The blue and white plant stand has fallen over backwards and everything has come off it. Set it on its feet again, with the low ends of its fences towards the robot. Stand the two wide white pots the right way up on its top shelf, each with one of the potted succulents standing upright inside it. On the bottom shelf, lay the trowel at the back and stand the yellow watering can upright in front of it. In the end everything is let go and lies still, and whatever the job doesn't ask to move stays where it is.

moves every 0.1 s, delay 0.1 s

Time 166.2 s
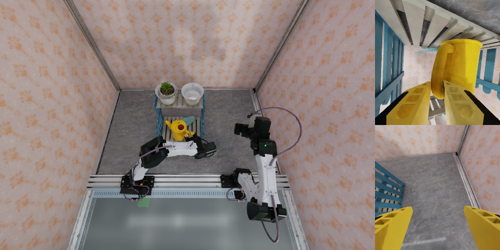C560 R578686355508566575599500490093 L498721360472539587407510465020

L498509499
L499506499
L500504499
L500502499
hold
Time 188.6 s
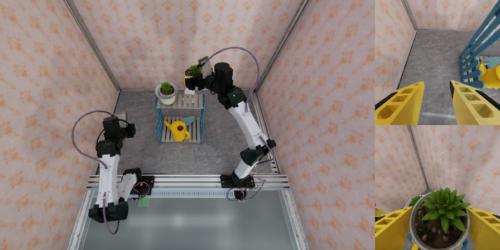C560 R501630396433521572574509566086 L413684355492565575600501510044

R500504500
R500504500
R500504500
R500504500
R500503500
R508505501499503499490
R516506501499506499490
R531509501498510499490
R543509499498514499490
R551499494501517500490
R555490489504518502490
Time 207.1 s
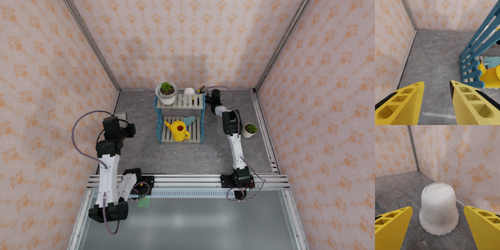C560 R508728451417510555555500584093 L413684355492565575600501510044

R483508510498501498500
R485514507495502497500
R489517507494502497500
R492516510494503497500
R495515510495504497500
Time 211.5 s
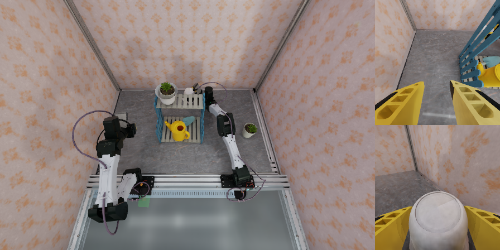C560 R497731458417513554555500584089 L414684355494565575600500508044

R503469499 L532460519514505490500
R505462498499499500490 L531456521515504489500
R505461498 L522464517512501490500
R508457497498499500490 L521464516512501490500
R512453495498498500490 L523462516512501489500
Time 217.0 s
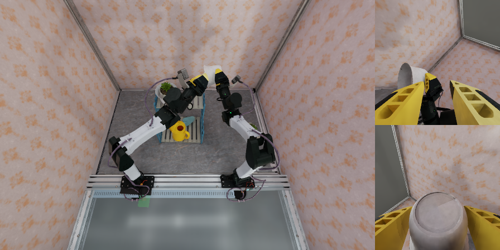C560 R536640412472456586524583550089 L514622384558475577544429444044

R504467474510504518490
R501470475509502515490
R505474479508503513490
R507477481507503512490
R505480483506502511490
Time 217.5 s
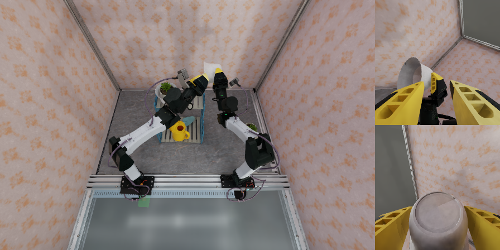C560 R534634407482447583513582556089 L514622384558475577544429444044

R504483484505501510490
R503485485504501509490
R503487487503501508490
R504489490503501506490
R506490492502501504490
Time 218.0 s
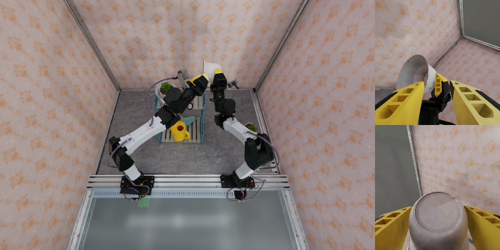C560 R532632404488443581506581558089 L514622384558475577544429444044

R507491493502501503490
R506492494
R506492494
R505493494
R505493494
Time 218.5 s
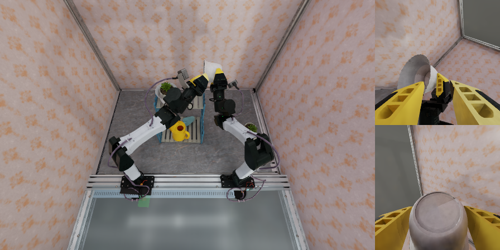C560 R532631403490442581505581559089 L514622384558475577544429444044

R504492494
R504491494
R504492495
R503494496
R501498499
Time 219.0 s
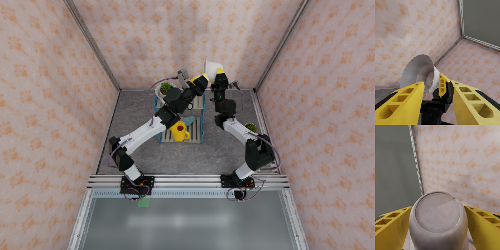C560 R533630402491441580504580560089 L514622384558475577544429444044

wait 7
L501501502
L503501504
L507500509500501500500
L510500514500502500500
L512499517
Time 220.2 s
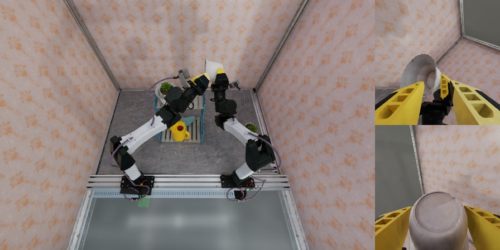C560 R533629402491441580504580560089 L515622386558475577544429444044

L513499516
L508499512
L505499511
L503498511
L504498511
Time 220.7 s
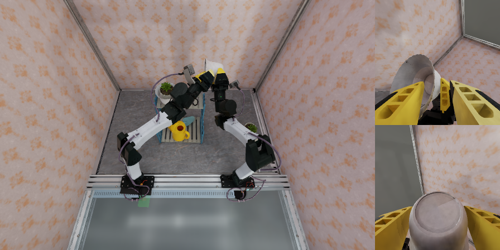C560 R534629402491441580503580560089 L520620390559475577543429444044

L504501511
L504503509
L504503508
L505503509
L505503508
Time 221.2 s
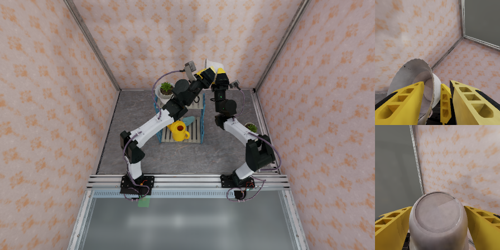C560 R534629402491441580503580560089 L522619393558474577543429444044

L504504506
L503505504
L503505503
L503505503
L503505502
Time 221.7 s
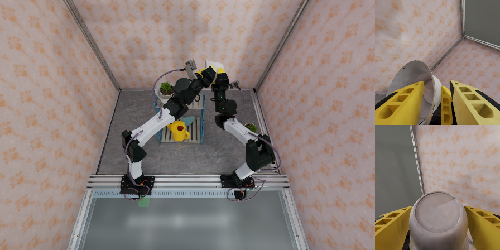C560 R534629402492441580503580560089 L522618394558474577543429444044

L502504502
L502504501
L501504501
L501502500
L501502500
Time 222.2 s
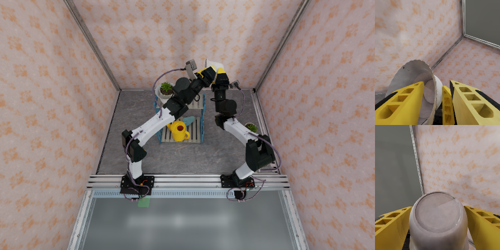C560 R534629402491441580503580560089 L523619395560475576542429443044

L501502500
L501502500
L501502500
L501502500
L501502500
L500502501
L500502501
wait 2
L500501500500500500460
L500501500500500499460
R498502502 L500498498501500498478
R497498498 L500496498502499498492
R498498498 L499496498502499498492
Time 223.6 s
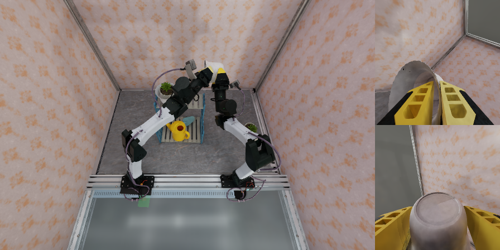C560 R534630402492441580504580559089 L522621396560477576543429444009

R498498498 L499496498502499498492
R498499498 L499496498
R497499498 L500496498
R497499498 L500496498
R497498498 L500496498
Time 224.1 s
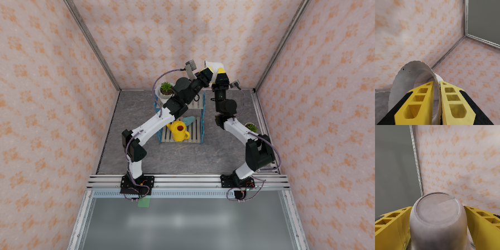C560 R535630402492441580505580560089 L522621396559476577542428445009

R498499498 L499496498
R498499498 L499496499
R497499498 L499496499
R497499498 L499496499
R497499498 L499496499
R498499498 L499496499
R498499498 L499496499
R498499499 L499496499
R498499499 L499496498
R498499499500499500514 L499496499
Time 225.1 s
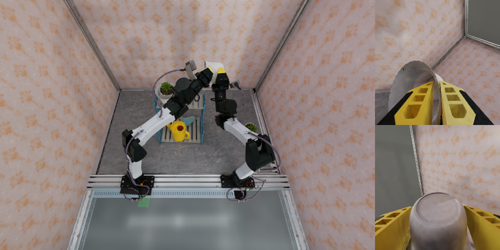C560 R535630402492441580505580560089 L522621396559476577542428445009

R498499499500499500506 L499496499
R498499499 L500496499
R510499503500503501500
R514499504500505501500
R513499504500505501500
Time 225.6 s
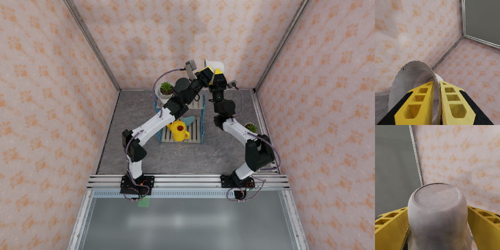C560 R530630401487441579502580560093 L522619395559474577543430443009

R512502499500504501500
R512505495500504501500
R514514485500504501500
R515522475499504501500
R521528471499505497500
R526527471500506494500 L498499500
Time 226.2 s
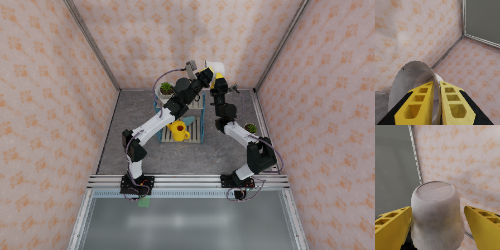C560 R532635397486443581503581558093 L523620395560475576543430443009

R523514478502506495500 L498499501
R527510481504506490500 L499498496500500503492
R530513482504506486500 L500497492501500505492
R527515484502506486500 L500497491501500506492
R526517484501505484500 L501496481502500512492
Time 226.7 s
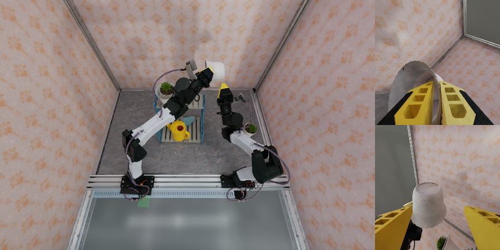C560 R542645391484447583515582555093 L523620395560475576543429444009

R525519484500504482500 L500492471504501517492
R521521488499504484500 L498489471505501516492
R521527489496505482500 L492484465507501517492
R520532489495504480500 L487479461508502519492
R517530491495504482500 L485478465508501516492
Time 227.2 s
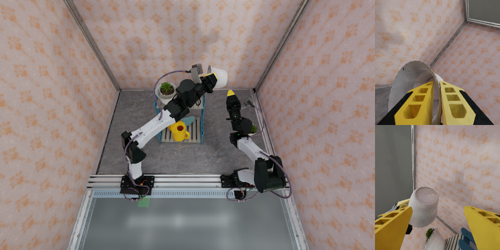C560 R552650385478451584531578554093 L527624388566487574553438442009

R520530490495505481500 L485480464509502518492
R520533489494504479500 L485485464509502520492
R517530490494504482500 L486491471507502518492
R519532489494505482500 L486493470508503520492
R519535488493504480500 L485495470509503521492
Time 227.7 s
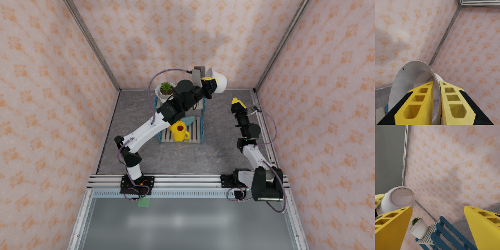C560 R561660381473462588550573547093 L526621378571495571561453436009

R517532490494504483500 L486493475508503517492
R519533489494505482500 L485494474509504518492
R518535488493504480500 L484495476509505520492
R516531490494504483500 L484495479508504517492
R519532489494505482500 L484496480509505518492
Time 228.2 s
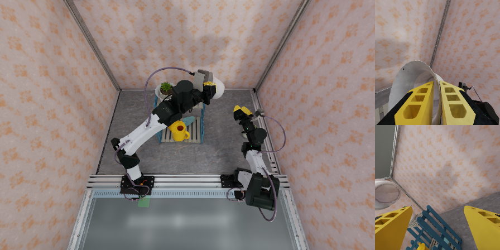C560 R569670376470474592566565539093 L525623371574507567566471430009

R519535488493504480500 L485502482509506520492
R518532490494504483500 L486501485508505517492
R520533489494504482500 L486504488508505518492
R521535488494504480500 L487509491509506520492
R519531489495504483500 L488509494508505518492
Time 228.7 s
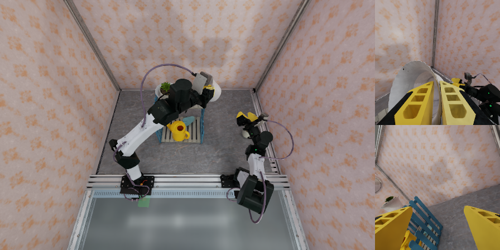C560 R577678372470487595579553532093 L523624367576517563565489425009

R521531489495504481500 L488514497508506519492
R523533488495504479500 L488520502508506521492
R521529490496504482500 L489519504506505519492
R523532490496504482500 L488522508507506520492
R525534490495504481500 L488526510507507522492
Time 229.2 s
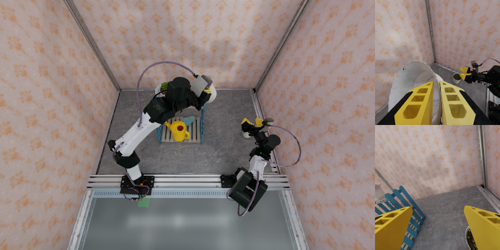C560 R587686367475497597590536525093 L520626366576526559560507420009

R524532492496504484500 L489526510506506520492
R525536493495505483500 L488528513506507521492
R525539494495504481500 L487530514507508522492
R522535495495504484500 L488526512506507519492
R520541495493504485500 L488529514505508519492
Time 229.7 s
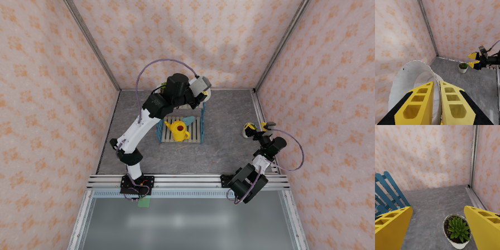C560 R597695364480506598596518519093 L516633370574537556551524417009

R515545496492503485500 L489530515505509519492
R515548496491504487500 L489530516505509519492
R511551495490504490500 L489534518504509519492
R508549494490504491500 L490534515502509518492
R507545494490504493500 L490531514502509516492
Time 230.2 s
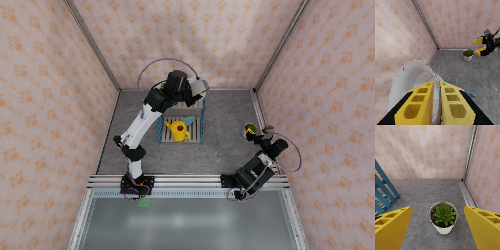C560 R601708364482516597598506517093 L513641377571548553538537415009

R508541494490505494500 L490528512501508514492
R508536495491505495500 L491523508501507511492
R506533494492505496500 L493520507501506510492
R505530494492505497500 L493518506500505508492
R504527494493505497500 L494518506500505508492
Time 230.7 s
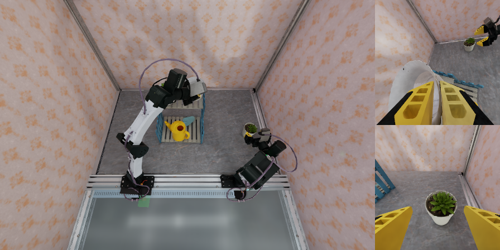C560 R602718363483523596599502517093 L511648381568554549527543414009

R505525494493505498500 L494519506499504507492
R504525494493505499500 L494517506499504507492
R504525494493505499500 L494517506499504507492
R503524494493505499500 L494516506499503507492
R503521495494504499500 L494515504499502506492
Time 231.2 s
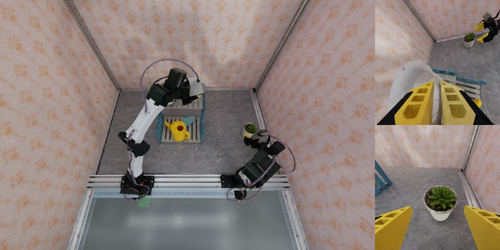C560 R602722362485527595599501516093 L510651383567557547522544413009

R503518495495504499500 L495512502499502505492
R503516496495504499500 L495510501499502504492
R502515496495504500500 L495510501499501504492
R502515496495504500500 L495510501499501503492
R502514495496504500500 L496509501498501503492
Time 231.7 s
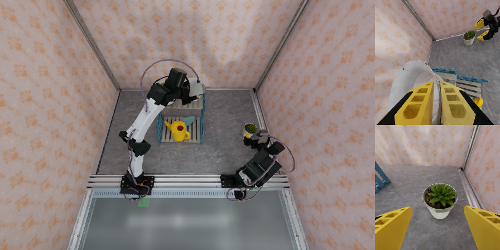C560 R602723362486528595599500515093 L510652384567559546520545413009

R502513496496503500500 L497508500
R501508498497502500500 L498502499
R502503499
hold
hold
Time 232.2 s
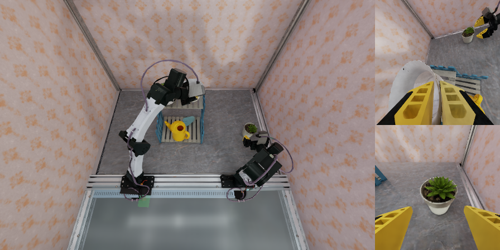C560 R603727361489532594599501512093 L509655384566561545518544412009

hold
hold
hold
R500499504 L501501500500499501492
R501499507 L502503499500499503492
R501501516501499499500 L503508498500499505492
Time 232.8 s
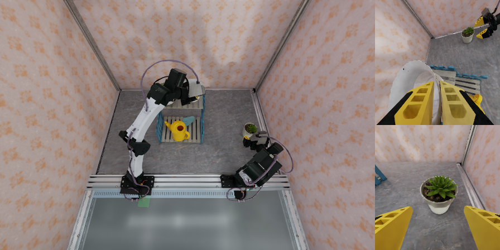C560 R603727361489533594599501512093 L509655384565561544518544412009

R501499523 L504513499501499507492
R502494523504500497500 L502514500501498507492
R507487524506501496500 L503515500501498506492
R509484524506502496500 L502516501500498505492
R507484524506502496500 L501514502501498504492
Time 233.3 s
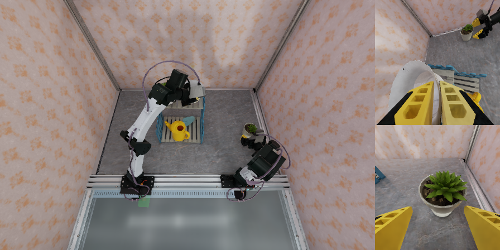C560 R601731365487536592599503513093 L509658383563565543516543411009

R506484522505501497500 L501502502504498501492
R506486519505501497500 L501496501505498500492
R506487518505502498500 L499497499504498500492
R505488518505501498500 L499498499503498500492
R504488519505501498500 L499499498503498500492
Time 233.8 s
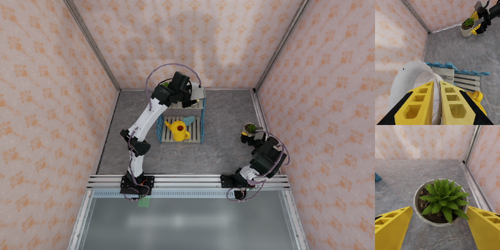C560 R601731369487535593599502513093 L509662384561566543515544412009

R505486517505501498500 L499500498
R505486514505501498500 L499499498
R505486511505501498500 L499499498
R505487511505501498500 L499499498
R504487511505500498500 L499499498
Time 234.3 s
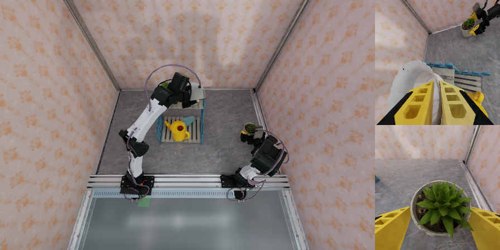C560 R601731371488536593599502512093 L509662384562565544515545412009

R504486510505500498500 L499499498
R504488508505500498500 L499499498
R502492505503500499500 L499498498
R501497503 L499498498
L499498498
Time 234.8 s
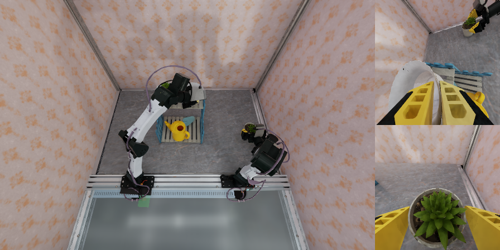C560 R602728374489532594599499512093 L510662384561565545516546413009

L499498498
L499498498
L499498498
L499498498
R500501499500500500493 L499498499500501500540
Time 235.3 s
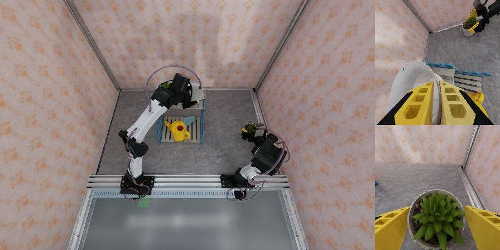C560 R602728374489532594599499512093 L510662384560565546516546413009

R500501499500500500493 L499498499500501500540
R500501499500500500486 L499498499500500500530
R500501499500500500486 L499497500
R500501499500500500486 L500497501
R499501499500500500493 L500497501
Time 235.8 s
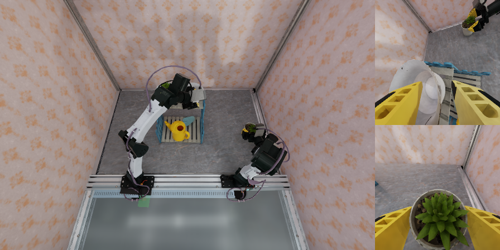C560 R602728374488531594599499512086 L509663383560566545516545412050

R499501499500500500493 L500496501
R499501499500500500493 L500496501
L500496501
L500497501
hold
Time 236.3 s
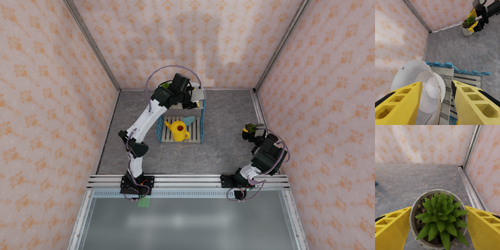C560 R602728374489531594599499512086 L509662383560566545516546413050

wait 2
R499499499 L498498499
R499498499 L496496498
R500496499 L492491494
R500493500 L488485492
R500490500 L484480488
R500487500 L482477486
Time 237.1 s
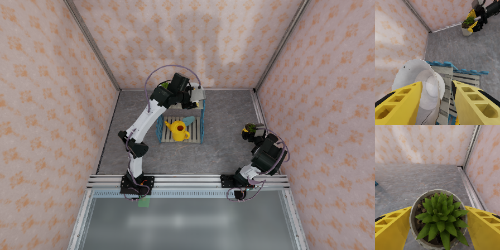C560 R602728374489531594599499512086 L508660382560566545516546412050

R500483500 L481479485
R501479502 L481482486
R501476504 L481486488
R502473505 L481490489498500501500
R502470507502499498490 L481491488497499501500
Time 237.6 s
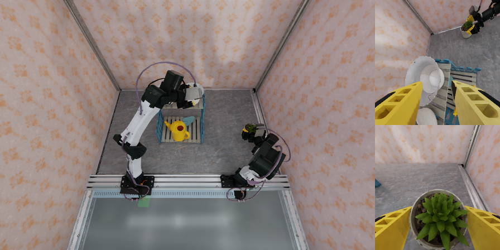C560 R601726373488534593599502512086 L503652377561564547517547413050

R500468508503498498490 L481491487497498500500
R499467509503498498490 L481491485497497500500
R496468509502497498490 L480491485496495499500
R494466509502497499490 L478493486496493499500
R493464510502497499490 L477497488495491500500
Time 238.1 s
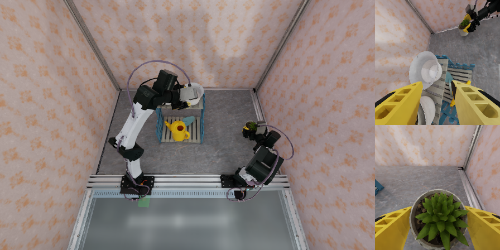C560 R601720375487534593599502513086 L497647372560564547520545413050

R491460511503496499490 L476501489494490500500
R489458511502496499490 L476505491493489501500
R485453512502495500490 L476509492492488502500
R481449512502495500490 L476509493493488502500
R478447511502495500490 L474511494493487501500
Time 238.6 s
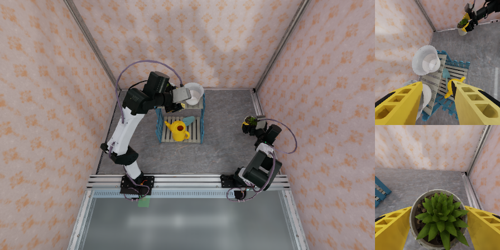C560 R597710379482534592598501519086 L489643366557564551529542414050

R476446510501495500490 L473511494493486501500
R482455506501496501490 L478509497494488501500
R481455505501497501490 L479509498495488500500
R479454504500497500490 L478513499494488500500
R479455503501497500490 L480514500494488501500
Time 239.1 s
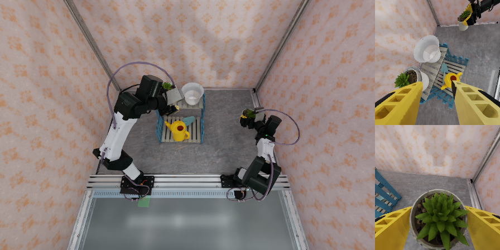C560 R589698383476535591597502525086 L481643362551567554540537416050

R478447503503497499490 L478510500495487500500
R478446501503497499490 L477511500495487499500
R478450500503497499490 L477514500495487500500
R477447500504497499490 L476514500495487499500
R476447498504498499490 L476513501496486499500
